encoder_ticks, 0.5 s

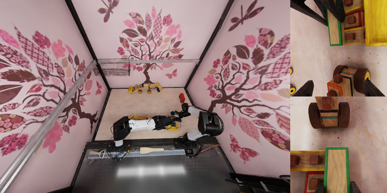R joints -8 89 43 -50 -45 -98, 223 -216 56, 2 71 -71, 100 -2 1, 31. L joints -75 103 75 -30 -26 35, 179 -107 115, 54 -35 -77, -79 11 -60, 65. Camera -140 80 871, 64 -3 -77, -4 -100 0
1962,3057,2540,1476,1541,928,31,1194,3219,2902,1705,1756,2446,65

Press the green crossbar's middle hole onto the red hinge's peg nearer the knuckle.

1969,3085,2522,1500,1600,931,0,1194,3219,2902,1705,1756,2446,64
